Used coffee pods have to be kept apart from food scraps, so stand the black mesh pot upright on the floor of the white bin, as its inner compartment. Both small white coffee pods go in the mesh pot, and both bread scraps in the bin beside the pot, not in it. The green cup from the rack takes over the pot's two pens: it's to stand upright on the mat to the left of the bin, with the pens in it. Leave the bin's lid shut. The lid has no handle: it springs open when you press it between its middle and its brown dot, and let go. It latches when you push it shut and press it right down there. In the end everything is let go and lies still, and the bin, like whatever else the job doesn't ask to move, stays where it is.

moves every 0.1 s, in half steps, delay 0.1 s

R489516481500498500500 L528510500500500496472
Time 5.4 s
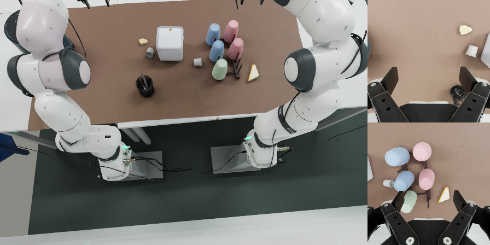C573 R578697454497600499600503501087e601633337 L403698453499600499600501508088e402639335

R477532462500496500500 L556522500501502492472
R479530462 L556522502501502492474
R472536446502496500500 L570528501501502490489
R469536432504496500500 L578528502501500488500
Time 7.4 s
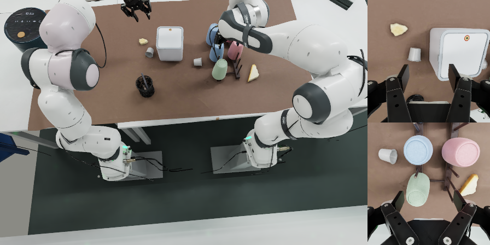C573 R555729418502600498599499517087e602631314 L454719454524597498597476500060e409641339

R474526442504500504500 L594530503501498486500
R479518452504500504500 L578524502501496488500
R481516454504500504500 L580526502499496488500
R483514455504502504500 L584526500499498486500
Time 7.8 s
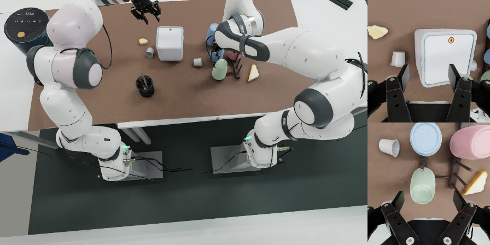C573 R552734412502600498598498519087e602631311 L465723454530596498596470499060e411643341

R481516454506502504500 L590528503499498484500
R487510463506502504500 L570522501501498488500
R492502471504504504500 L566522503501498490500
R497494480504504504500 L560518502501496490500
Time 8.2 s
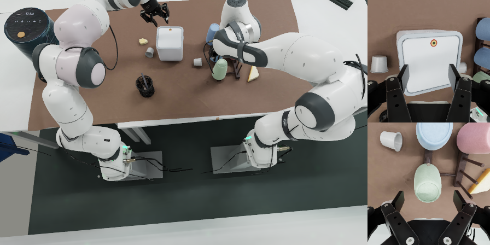C573 R550737408502600499598498521087e602631310 L476727454535594498594465497060e413645344

R499490486504504504500 L560516500499496490500
R499488488504504504500 L554514500499496490500
R499490488504504504500 L548510502499496492500
R499490490504504504500 L542508503499496492500
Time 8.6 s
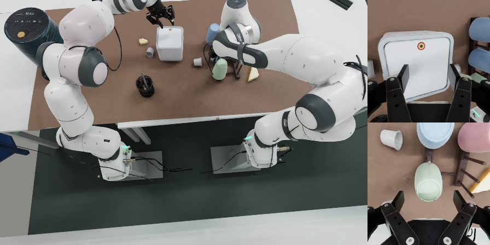C573 R550737407501600499598499520087e603631308 L482730454538593498593462497060e414646345

R501494492 L538504503499496492500
R500496494 L536502505500496494500
L534502505500496494500
L534502505500496494500
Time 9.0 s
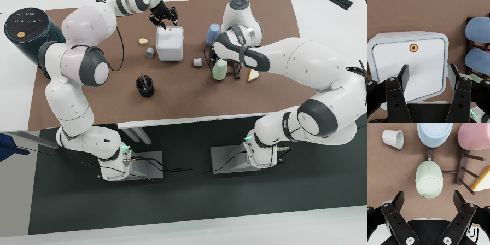C573 R550736406500600501598500518087e604631305 L486732454539592498592461497060e415647346

R498502504 L534502505498496494500
R498502504 L530502504498496494500
R498502504 L524500504498496494500
R498502504 L520496505498496496500
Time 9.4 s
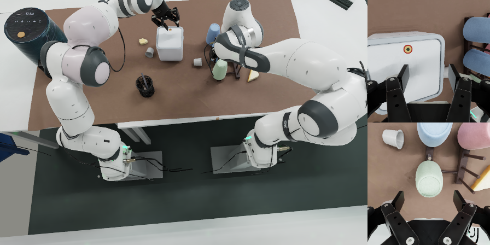C573 R550736406500600501598500518087e604632305 L488733454540591498591460496060e415647347

R498502504 L518494505
R498502504 L518494505
R498502504 L518494505
R498502504 L516494505
R498502504 L510496505
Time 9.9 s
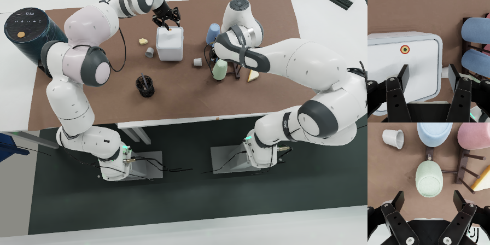C573 R550736406500600501598500518087e604632305 L489732454541591498591459498060e415647347

R498502504 L506498504
R498502504
R498502504
R498502504
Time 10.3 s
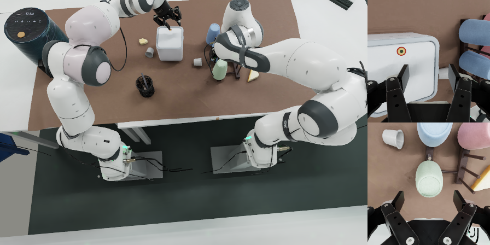C573 R550736405500600501598500518087e604632305 L490732455542591498591458498060e416648348

R498502504
hold
hold
hold
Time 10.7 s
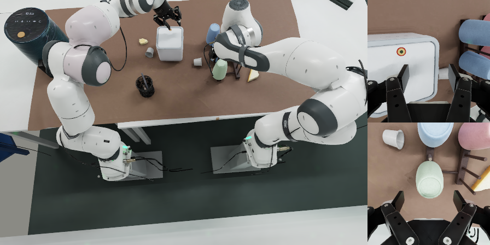C573 R549736406500600500598500518087e603631306 L490732455542591498591458498060e416648348

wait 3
R504520500 L498514498
R504542500 L498528498
R504558498 L498538498
R506564496 L500542498
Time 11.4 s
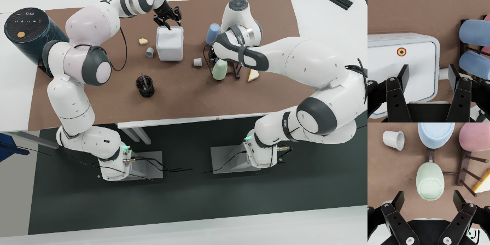C573 R549739407500600501598500518087e603631308 L490734455542591498591458499060e416648348

R506558494 L500540496
R504544494 L498530496
R504534494 L498526494
R504528494 L496522494
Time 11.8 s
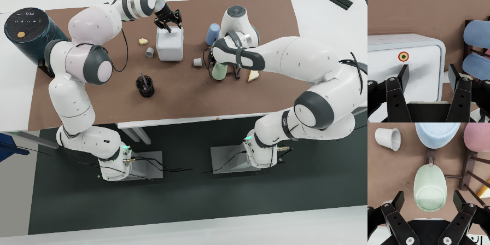C573 R549747407500600500598501518087e602631311 L490738455542591498591458500060e416649350

R506526494 L496520494
R506524494 L496520494
R506526494 L496522494
R506526494 L496524494
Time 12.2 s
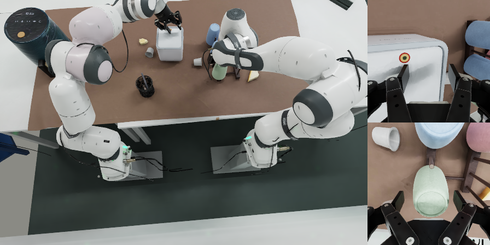C573 R549750407499600500598501518087e601631313 L491740455542591498591458500060e416650350

R506520494 L496524494
R508514497 L496524494
R508508497 L496522494
R508506497 L496522494
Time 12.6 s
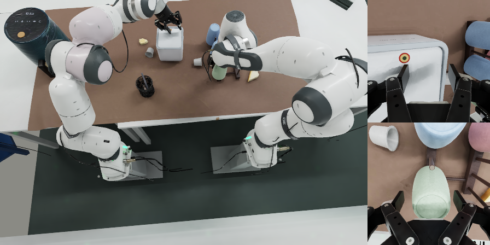C573 R549751406499600500598501518087e601631314 L491740455542591499591458500060e416650350

R506506496 L496522494
R506506496 L496522494
R506504496 L496522494
R506502496 L496522494
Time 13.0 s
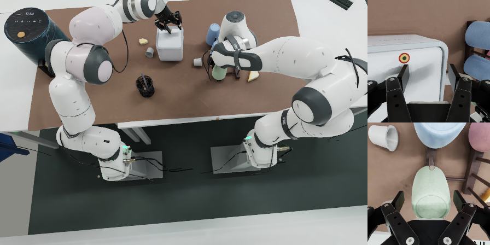C573 R549752406499600500598501518087e601631314 L491740455542591499591458500060e416650350

R506500498 L496522494
R504498500 L496522494
R504498500 L496522494
R504496500 L496522494
R504496500 L496522494
R504496500 L496522494
R504496500 L496522494
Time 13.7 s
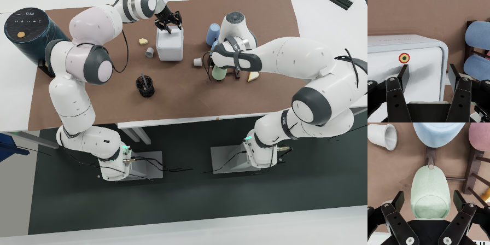C573 R549752406500600500598500518087e600631314 L491740455542591499591458500060e416650350

R504496500 L496522494
R502496498 L496522494
R502496498 L496522494
L496522494
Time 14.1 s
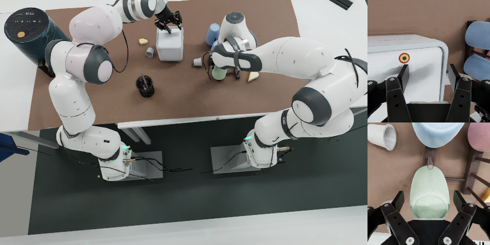C573 R550752406500600500598500518087e600631314 L491740455542591499591458500060e416650350

L496522494
L496522494
L496522494
L496522494
L496522494
L496522494
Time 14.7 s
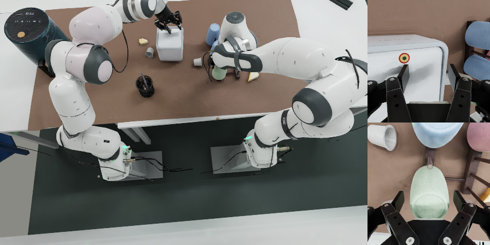C573 R550752406500600501598500518087e601631313 L491740455542591499591458500060e416650350

L496522494
L496522494
L496522494
R500500500498500500460 L496522494
R500500500498500500460 L496522494
R500500500498500500460 L496522494
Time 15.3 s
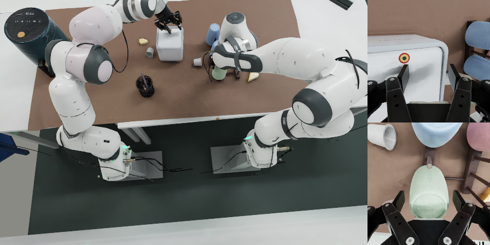C573 R550752406500600501598500518068e601631313 L491740455542591499591458500060e416650350

R500500500498500500460 L496522494
R500500500498500500460 L496522494
R500500500498500500460 L496522494
L496522494
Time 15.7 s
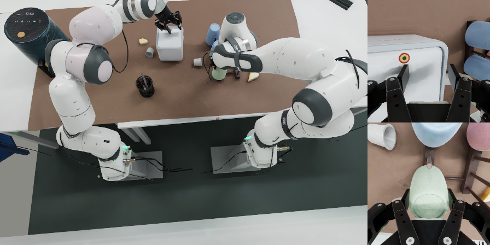C573 R550752406500600500598500518067e601631313 L491740455542591499591458500060e416650350

L496522494
R498500502 L496522494
L496522494
R498474504 L496506496
R498448504 L496490498
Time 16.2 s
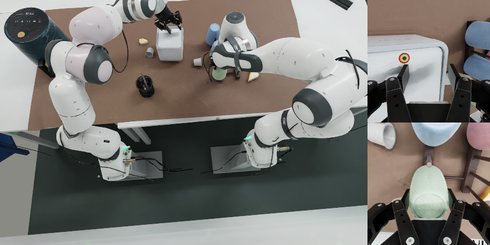C573 R550752405501600499598499518067e601631312 L491740455542591499591458500060e416650350

R498418506 L496476498
R498400504 L496462500
R498390502 L496452500
R498418500 L494458496
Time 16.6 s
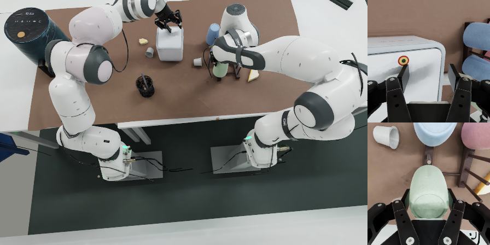C573 R550740406502600498598499518067e602631309 L491737456543591499591457500060e416649350

R498404500504498504490 L492442497
R496388500502498506490 L490426499
R484390505500498522490 L488410495500502496500
R469400510499498538490 L487402491501500492500
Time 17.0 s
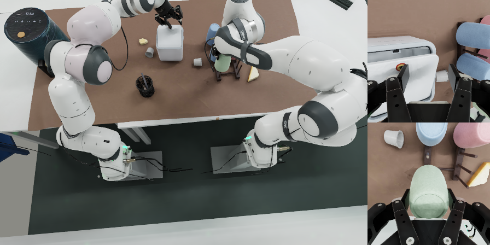C573 R550725406501600499599499517067e605632303 L492729457544590499590456498060e416648348

R457430509496496552490 L485402483499498486500
R452456504494496558490 L484408473499498484500
R448476504494494560490 L485422465500498478500
R443484506494496560490 L485436455502500474500
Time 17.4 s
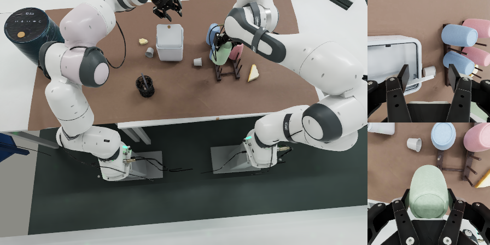C573 R546715408476597496596524516067e608632301 L493716457552585501585448501060e414645344

R443490508496496560490 L482452445502500472500
R445494510498498558490 L480460440504500472500
R445494512498500558490 L480464440506498472500
R447496514498500558490 L482466441506498472500
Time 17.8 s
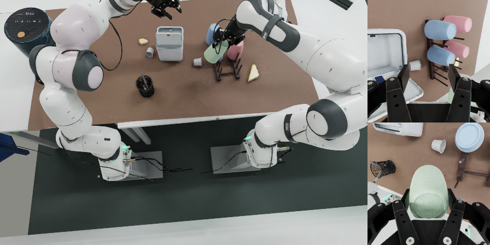C573 R540713408450586492585550516067e611632302 L493709451566575501575434502060e411641338

R449496518498500558490 L483470439506498474500
R448498522498502558490 L483474437506498474500
R450500524496502558490 L483478437508496473500
R450504526496502556490 L483480435508496473500
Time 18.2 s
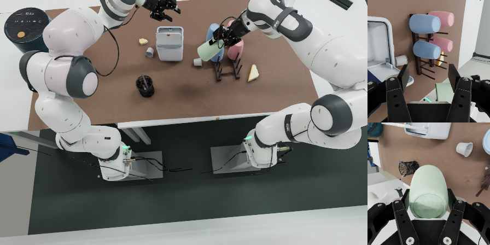C573 R533710409427568490566573514067e614632305 L493704445578563503563422503060e410638330

R452504526496502556490 L483482433508496473500
R452504525494502554490 L483482433506496472500
R454502525494502554490 L483484431506496472500
R454502527494502554490 L483484427506498472500
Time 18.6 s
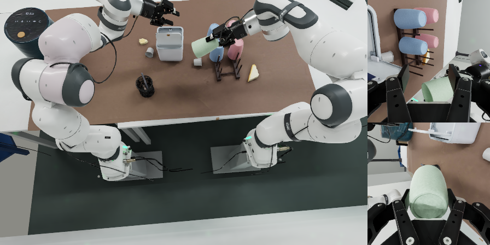C573 R527708410411545488544589512067e613631312 L493702438587549507549413503060e409635323

R456504527494502554490 L484484425506500472500
R458508529494504552490 L482482424506500470500
R464512529495504546490 L481482426506498470500
R466514528495504540490 L481482426506498468500
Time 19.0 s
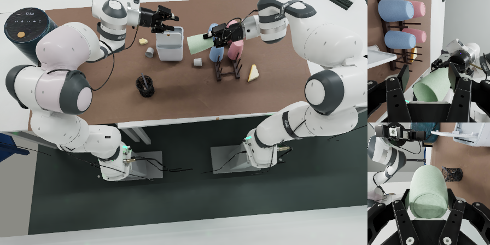C573 R522705411403519486518598509067e611631320 L494701430593534508534406504060e408634316

R470514528495506534490 L483482427506498468500
R472512528496506532490 L483482427508498469500
R478512526498506522490 L485480427508498469500
R486516525499506512490 L485480429508498469500
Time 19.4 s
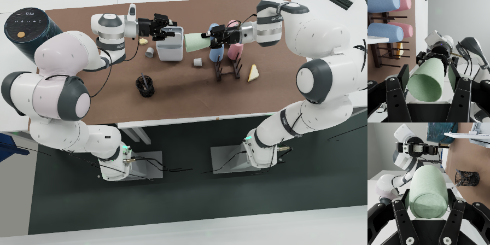C573 R518705412401502485501600506067e607632327 L493700422598518510518402503060e408633312

R490516525500506504490 L505480430506498468500
R490514525502506502490 L525480434506498468500
R490512523502506502490 L524482448508498479500
R490514521500506502490 L533484462507500488500
